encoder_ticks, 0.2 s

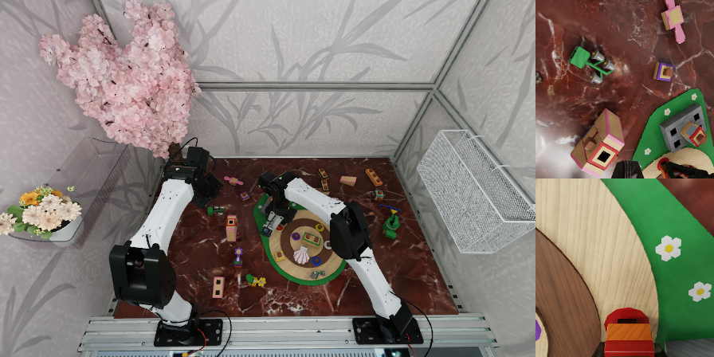R joints 41 141 127 -76 -1 -106, 359 14 36, -1 2 -100, 54 84 1, 26. L joints -7 91 85 -58 4 -51, 378 246 189, 42 -13 -90, 61 -70 39, 0. Camera -128 68 882, 64 -1 -77, -1 -100 0
2517,3649,3492,1187,2037,837,26,1965,3084,3018,1388,2094,1463,0

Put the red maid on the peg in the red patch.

2517,3649,3477,1201,2037,838,0,1965,3084,3018,1388,2094,1463,0
